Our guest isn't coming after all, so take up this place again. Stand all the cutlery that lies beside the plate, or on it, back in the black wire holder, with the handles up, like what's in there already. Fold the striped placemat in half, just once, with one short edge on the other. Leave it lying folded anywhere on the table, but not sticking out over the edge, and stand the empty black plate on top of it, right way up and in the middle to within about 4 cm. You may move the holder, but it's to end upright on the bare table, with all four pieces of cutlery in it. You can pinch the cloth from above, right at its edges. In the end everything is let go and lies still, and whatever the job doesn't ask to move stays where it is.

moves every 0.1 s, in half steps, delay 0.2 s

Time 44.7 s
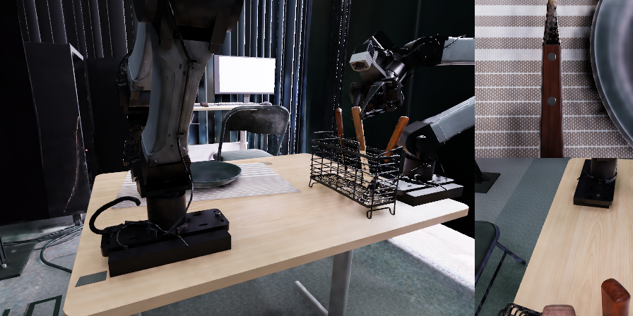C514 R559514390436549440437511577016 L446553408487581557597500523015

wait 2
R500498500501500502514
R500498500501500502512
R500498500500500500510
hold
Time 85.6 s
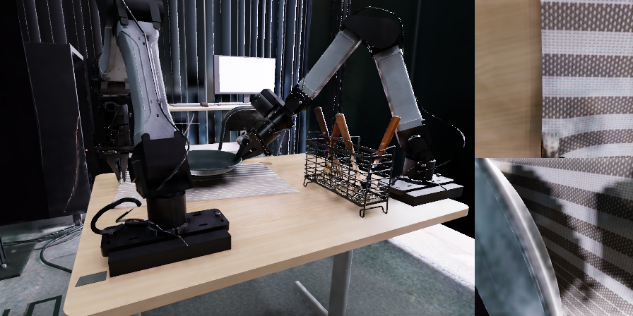C514 R495552440426563476561578516007 L420560422498600500597502525009

hold
hold
R523498520501506497494 L488500497499500498492
R545492539501510497494 L475500494498502496492
R560490547501514497494 L468500493
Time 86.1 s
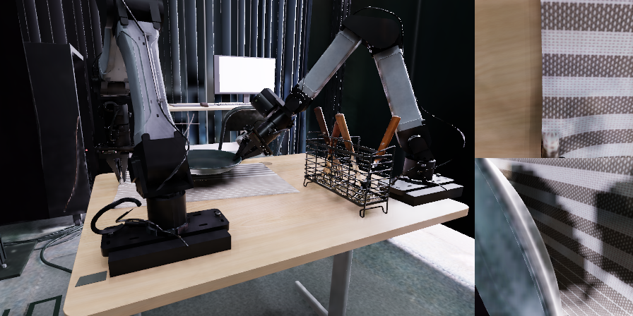C514 R495552440426562476560578516007 L420560422498600500597502525009

R582498547499516494494 L477508489496502495492
R595512537498516490494 L491518486493500494492
R594522520495514489494 L504524485492502493492
R593528509494512487494 L507494486492502493492
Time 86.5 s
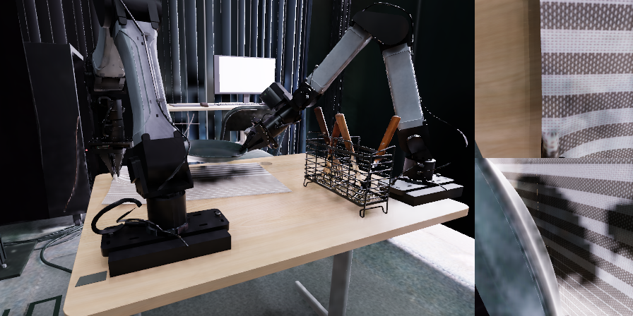C514 R503546449422560484559580512007 L416557423497600503597503524009

R591526506495512489494 L509464487492502493492
R592526503493514490494 L510436489492500493492
R573526501494510492494 L510444489495500494492
R572526499494510492494 L519434489496500495492
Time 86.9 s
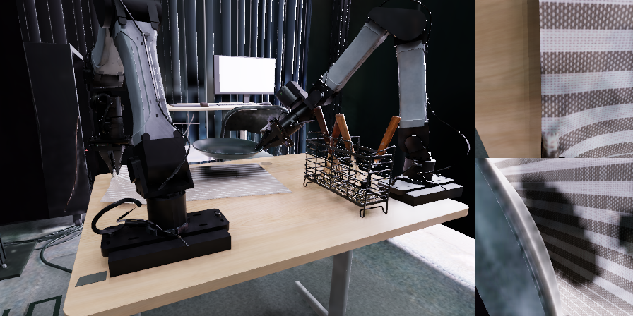C514 R515546452421561490560579506007 L416553423498600501597502524009

R575526500494512492494 L529430486496500495492
R589526500494514492494 L532418489495500494492
R572524499494512492494 L530436493496500495492
R571526500494510492494 L539440493495498494492
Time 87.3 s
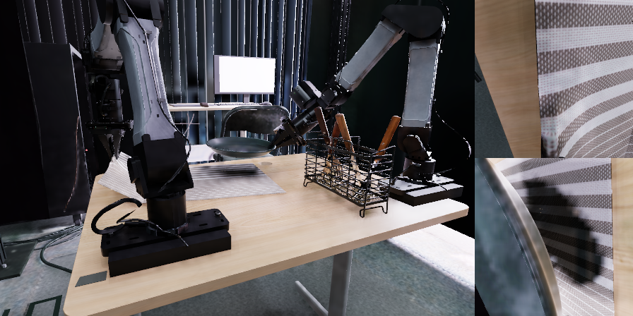C514 R525545454420560495560580501007 L417542423498600501597502523009

R575530495492510493494 L552444493494496492492
R590534495491512491494 L563436497493496490492
R576534493491510491494 L551446496496496491492
R573532490491510491494 L560452496497496488492
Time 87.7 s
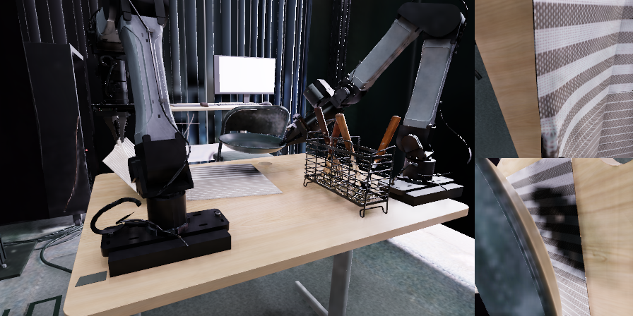C514 R535544458419559502559581497007 L423531425499600501598501522009

R574534489489510492494 L569462496497494484492
R588536489489512492494 L583460503497496484492
R571536486489508490494 L567468501498496486492
R569538483489508490494 L570474502498492481492
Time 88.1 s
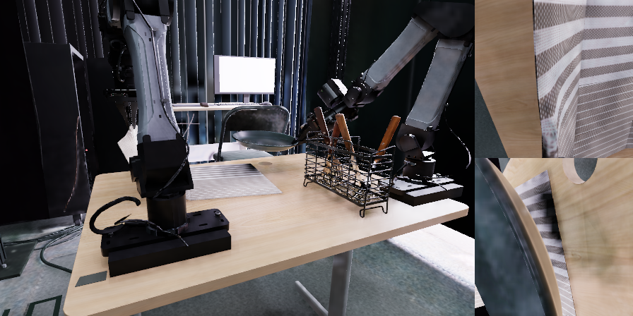C514 R545543461419558510557582493007 L432524427503600502598497522009

R572538479487508491494 L577482503497488475492
R584540480485510492494 L591484510497486470492
R570540480485508492494 L578488510499488474492
R571540477485508492494 L575484509502486471492
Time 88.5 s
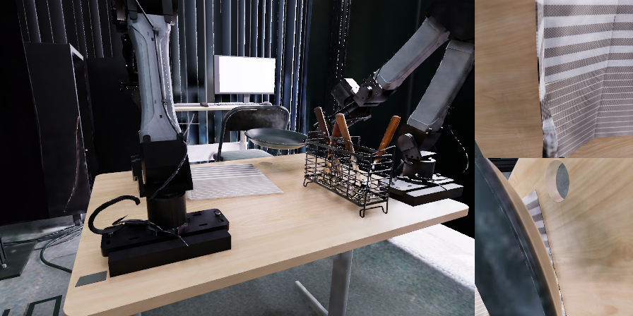C514 R555542464420558518557582489007 L443520429511599503597489523009

R576540473483508492494 L573480510504484467492
R580538473483510492494 L573478510505484464492
R586542466483514492494 L582468514509486463492
R582548450480514496494 L586462514512488459492
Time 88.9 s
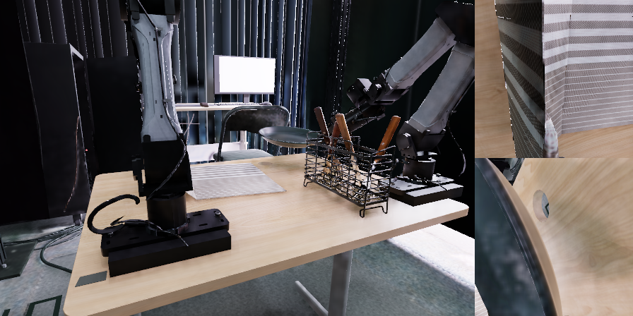C514 R566541468424558528556581485007 L453518431523597506593476527009

R573550439477512498494 L579462513511490462492
R542548438476504500494 L585458515512492461492
R510544442475494503494 L588458518512494461492
R491540444474490506494 L592458521514496460492
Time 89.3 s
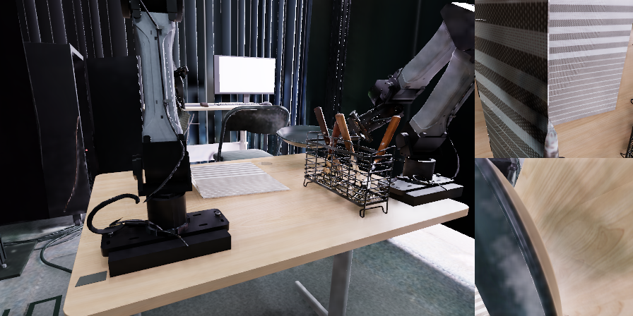C514 R580542468430559540557580480007 L464512433538592514587460529009

R487538449474490506494 L595476523512500464492
R488538452474492506494 L596494525509504467492
R491536453474494506494 L599512526506506471492
R491534458476494505494 L573512523505504478492
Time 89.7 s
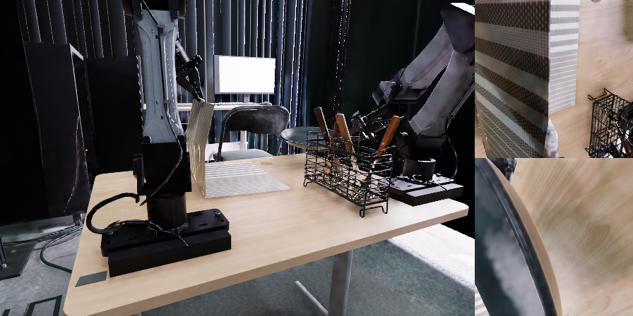C514 R580543467429560538557580480007 L477507436551584519581446524009

R494522469482496504494 L567518524502502486492
R497510484490498502494 L568524527502504490492
R497502495 L582536528498506492492
L564536523497506493492
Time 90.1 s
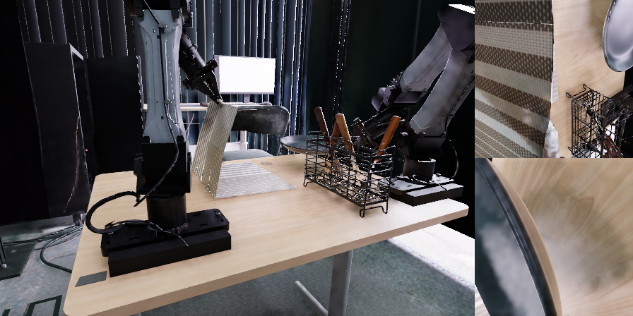C514 R579547462428562530556578474007 L489510438557581517578441521009

L557548526494500496492
L558564530494498501492
L567578530493498503492
L554568525493498503492
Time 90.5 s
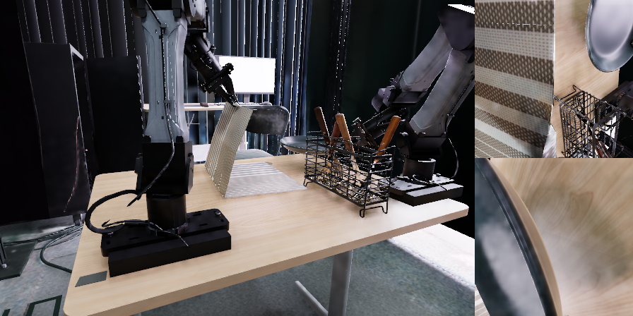C514 R579547461427562530556579473007 L499513440558580516578440517009

L544574528492494506492
L540582528493492508492
L545596530494492510492
L537586522494494510492
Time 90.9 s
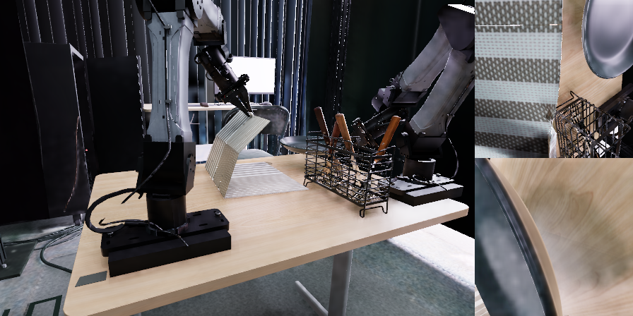C514 R579547461427562530556579473007 L509520443557581514579442517009

L528594522493494512492
L524598522493492514492
L528608522494494516492
L524596518493494514492
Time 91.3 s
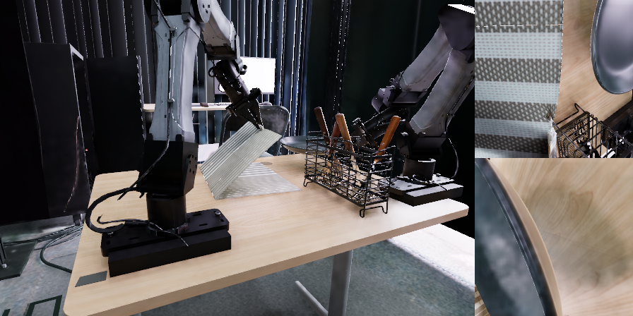C514 R579547461427562530556579473007 L515529445553584513582445518009

L517596516494494516492
L510590515496494515492
L508592512496496515492
L506586508495496513492
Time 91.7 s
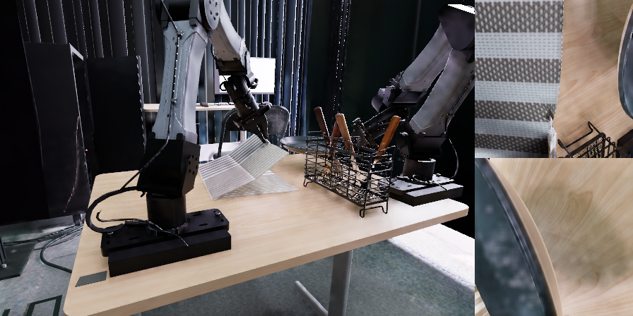C514 R579547461427562530556579473007 L520540446548587511585451520009

L503578505494496512492
L500568504496496511492
L497564504495496509492
L498560501495498509492
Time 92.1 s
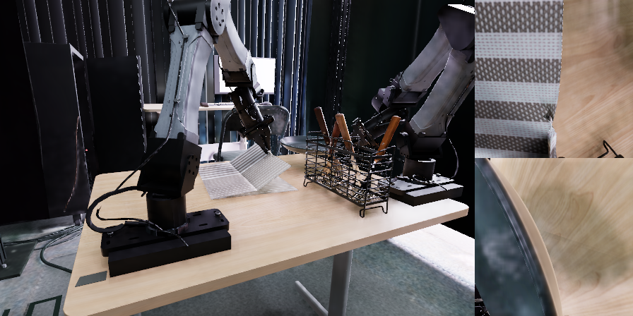C514 R579547461427562530556579473007 L521547447544589511587455520009

L497558499495498509492
L496558497494498507492
L496562497494498507492
L496564495493498508492
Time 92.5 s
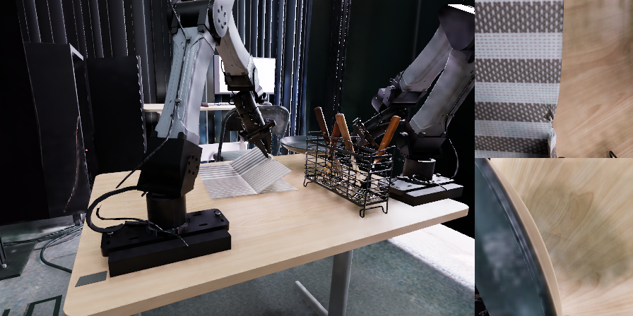C514 R579547461427562530556579473007 L522550448542590511588457520009

L496560495493498508492
L495550494493498508492
L493540494494498505492
L493538494495498504492
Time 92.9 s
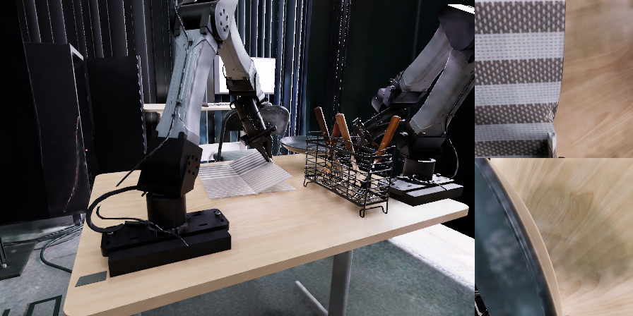C514 R579547461427562530556579473007 L522553448541591511588458521009

L495536494495498504492
L494538492494498505492
L495532494493498503492
L497524493
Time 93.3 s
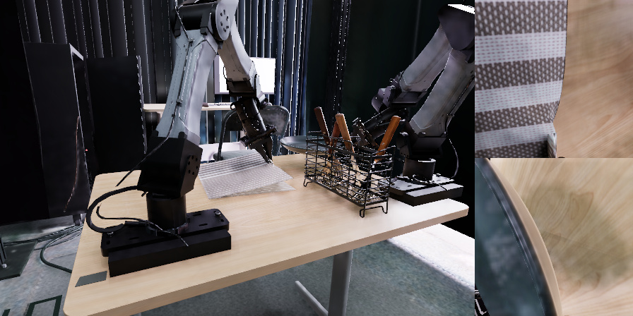C514 R579547461427562530556579473007 L522555448540591511589459521009

L497510495
hold
hold
hold
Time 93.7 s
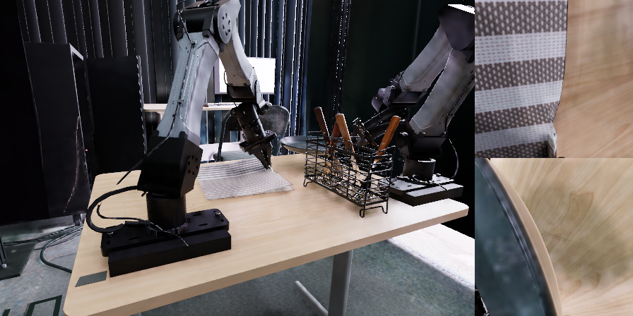C514 R579547461427562530556579473007 L522558447538592509589461522009

L507500501500496500492
L512504503500492500492
L512504503500494500518
L510504502500496500518
L505502502500498500514
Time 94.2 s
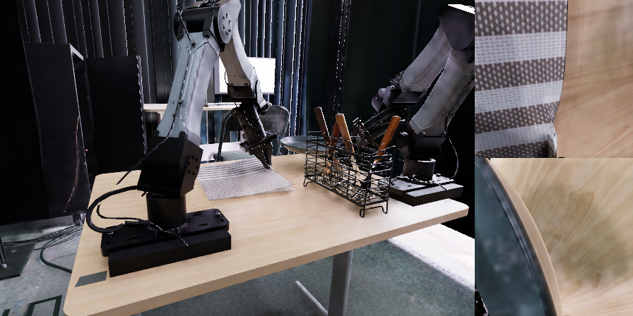C514 R579547461427562530556579473007 L523558447538592510589461525011

L504502503
L504502503
L504502503
L498476501
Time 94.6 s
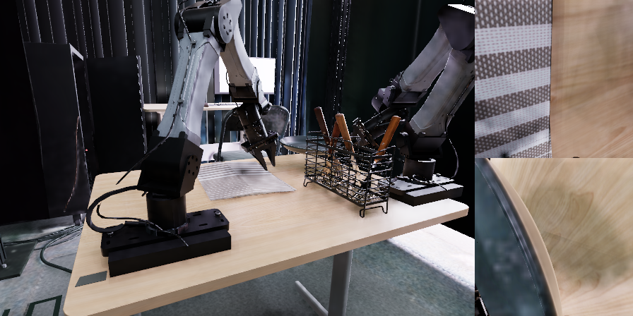C514 R579547461427562530556579473007 L523558447538592510588461526025

L491448500
L476422496503500501500
L463398496506498504500
L463396496508500503500
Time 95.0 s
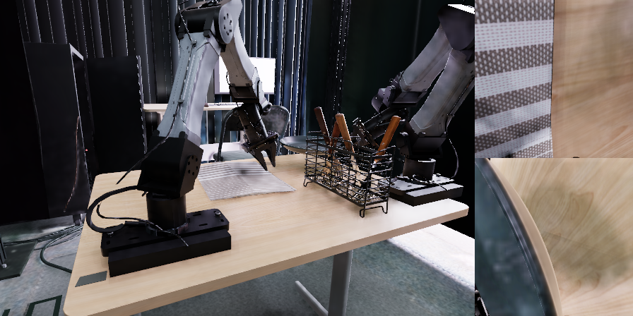C514 R579547461427562530556579473007 L523558446537593508589462527025

L441412492508498507500
L423436483505498511500
L409454472502496514500
L401462463501498517500
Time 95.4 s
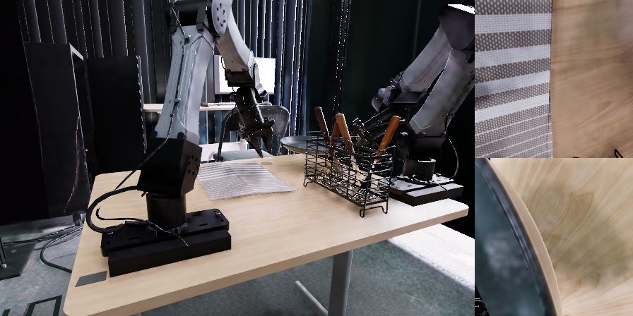C514 R579547461427562530556579473007 L517547446535593511589463527025

L401464459504498518500
L404464461504500518500
R475500499500490500494 L406460460504500518500
R451500499500480500494 L407458462504500518500
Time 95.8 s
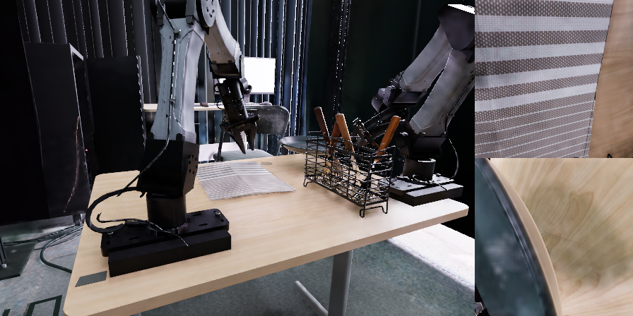C514 R579547461427562530556579473007 L503544441527596511590470531025

R434498500500474500494 L408458460504500518500
R433496503503478501494 L406458456504500518500
R432490510507484501494 L408456455504500518500
R432484515510486502494 L408456455503500516500
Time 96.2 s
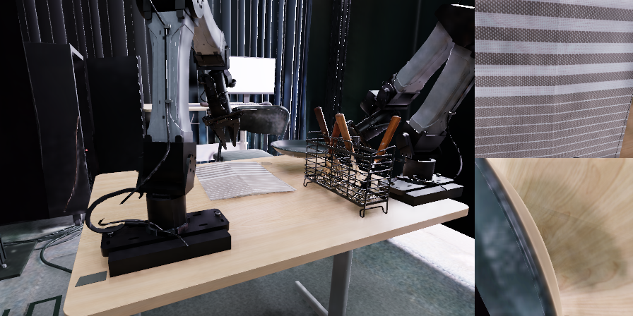C514 R570549457423562515559578478007 L489539436520597514592477533025

R428484516510486502494 L408458455501500517500
R428486521510486502494 L408460455502500519500
R427484523512486503494 L410462454502500519500
R423482525515486504494 L411464452502500519500
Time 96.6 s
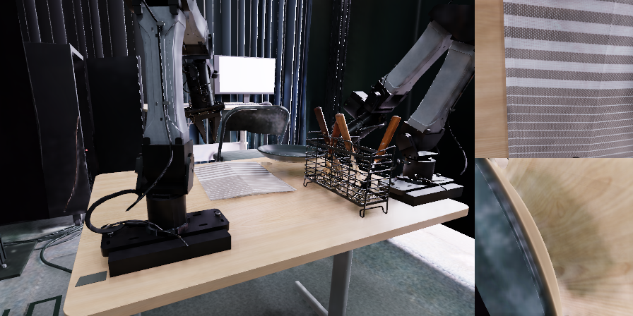C514 R559551452422562503561578485007 L476534432512598516592483536025

R421480524515484504494 L409462452502500519500
R418482523515484504494 L412464453500500520500
R415480522516484506494 L416466445498502519500
R416482518516484506494 L421468436496502520500
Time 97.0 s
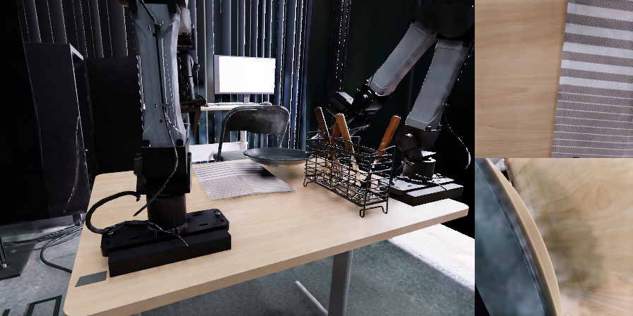C514 R548552450422562492563577493007 L462530427504598518592490539025

R416482518516486506494 L427468430496502520500
R410480516515484504494 L452474445496504515500
R407480513513482505494 L476482463498506510500
R416480513514486507494 L492488477498506505500
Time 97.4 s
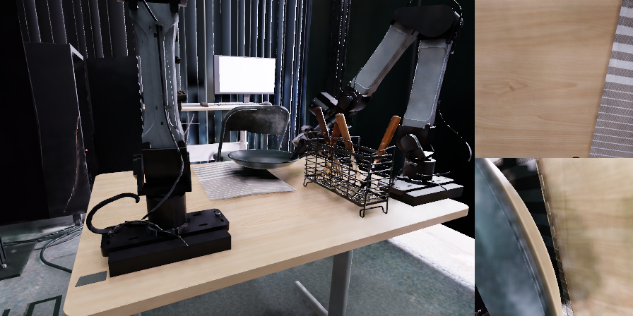C514 R536552447424562482563578502007 L451526420495599517591497541025

R418494510513486505494 L494490483
R420510505512484503494 L492490484
R436508510512490503494 L493488486
R458512518514496507494 L494490487
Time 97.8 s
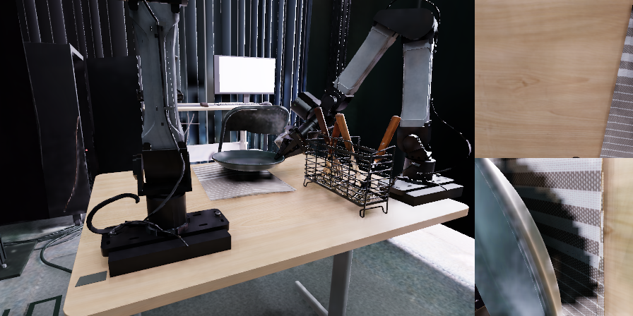C514 R524554445426562474562578510007 L450526419494599516592499539025

R479514525515502508494 L498492492
R481516529515504508494 L500498496
R486520527514504507494
R491512524512504506494
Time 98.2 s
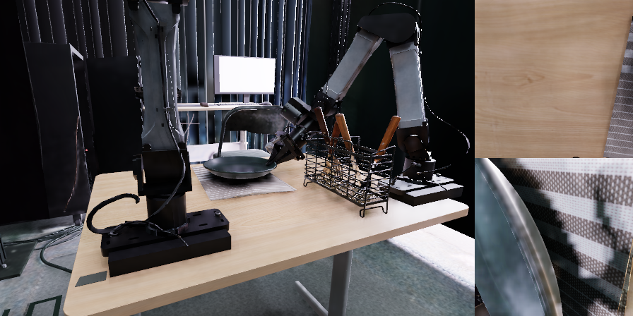C514 R520557444427562472562578512007 L450525417493598516592500538025

R493504523511504504494
R492498521511504504518
R492496521511504504518
R494498520511504504515
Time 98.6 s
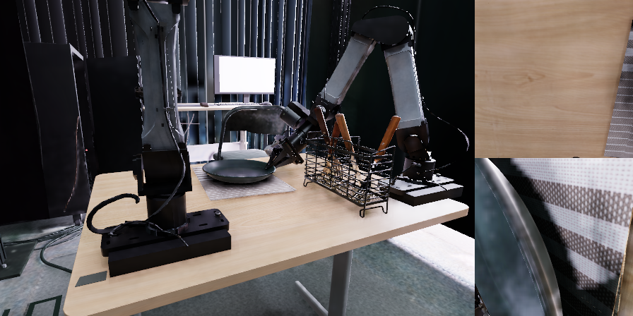C514 R519559444426562472561578513010 L450525417493599516592500538025

R505508520509506496500
R505512515508506494500
R506512513506506493500
R520500515504506494500
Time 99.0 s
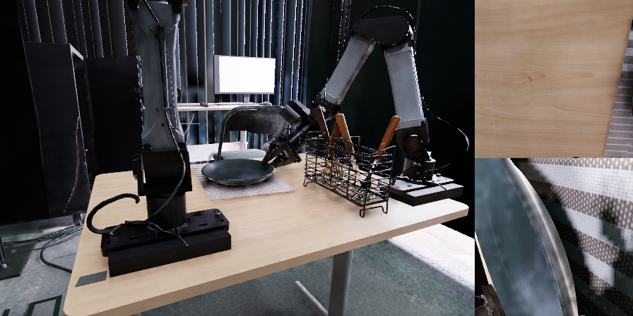C514 R518558445424559473557581516025 L450525417493599516592500538025

R535488517501504493500
R547474515499504494500
R554464512
R550454498496498495500
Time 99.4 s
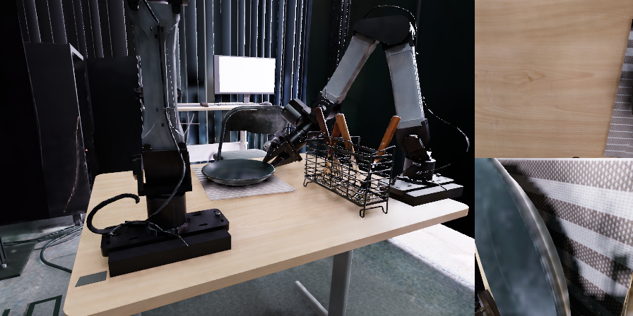C514 R520556449424560477558580516025 L450525417493599516592500538025

R546452489492496493500
R536454483490494494500
R528456484490496494500
R523462487491496495500
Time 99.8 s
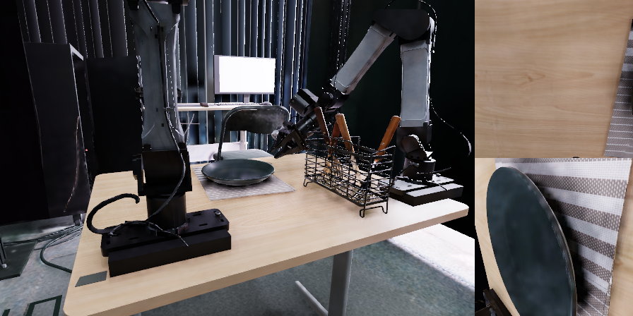C514 R526547451423561479558579518025 L450525417493599516592500538025

R520470486491496495500
R518474487491496495500
R514476487492498497500
R513476490492498497500
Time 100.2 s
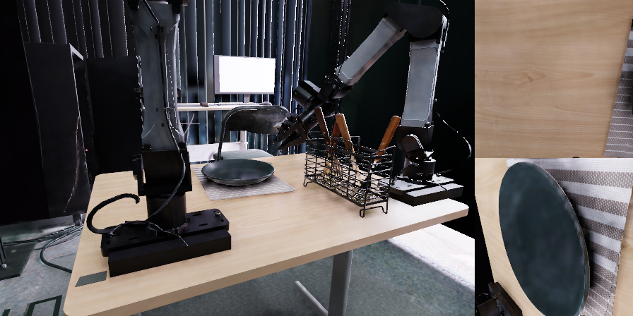C514 R528542451424562478559579518025 L450525417493599516592500538025

R511474490493498499500
R510472493493498499500
R511476490493498499500
R508482489493498499500
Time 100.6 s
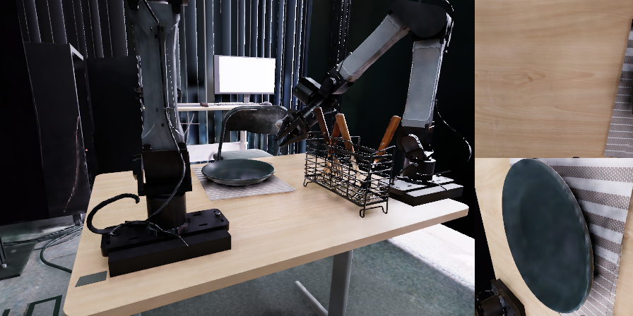C514 R528540451425562478559578518025 L450525417493599516592500538025

R508488489493498499500
R506490490493498499500
R505490491494500501500
R503488492
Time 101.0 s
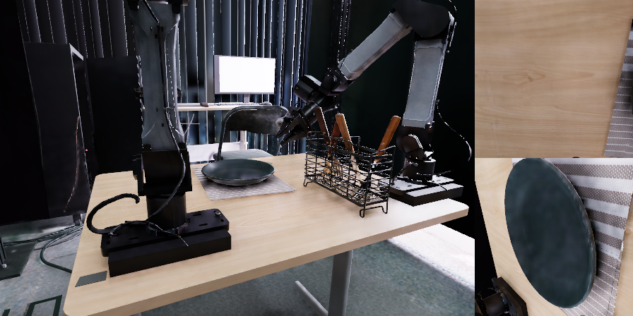C514 R529539451425562477560578517025 L450525417493599516592500538025

R504490494
R503494496
R503500496
hold
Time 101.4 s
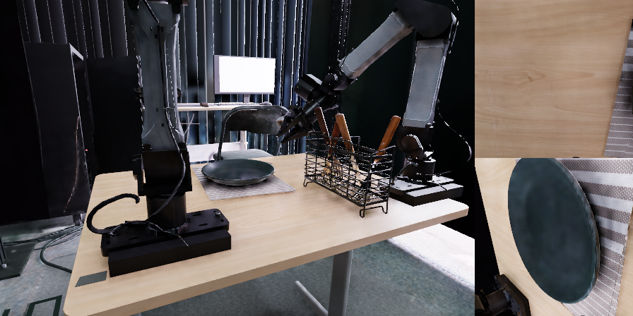C514 R530537450425561476559579517025 L450525417493599516592500538025

hold
hold
hold
hold
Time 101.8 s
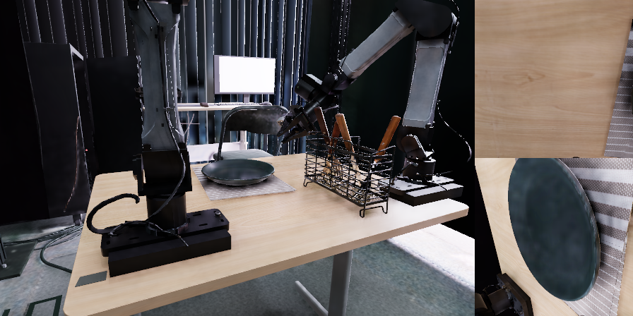C514 R530537450425561476559579515025 L450525417493599516592500538025

hold
hold
hold
hold
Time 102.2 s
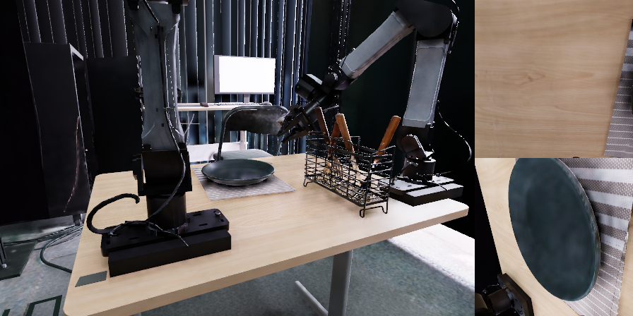C514 R530537450425561476559579515025 L450525417493599516592500538025

hold
hold
hold
hold
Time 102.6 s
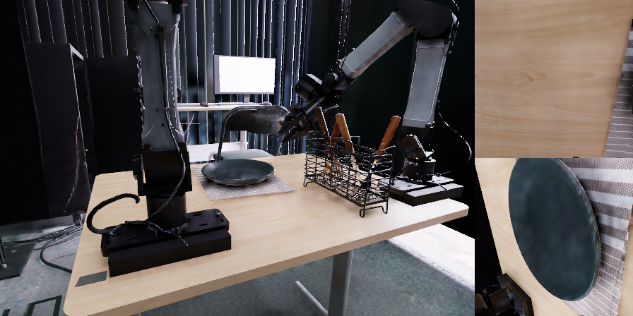C514 R530537450425561476559579515025 L450525417493599516592500538025

hold
hold
hold
hold
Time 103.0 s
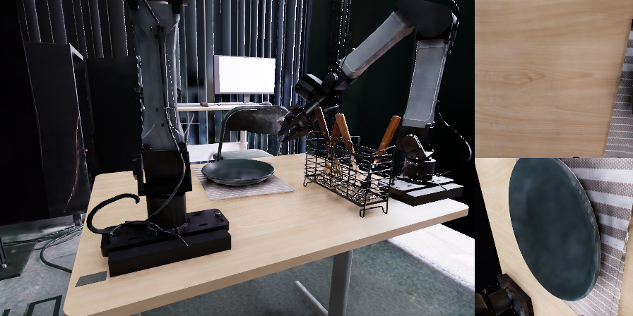C514 R530537450425561476559579515025 L450525417493599516592500538025

done
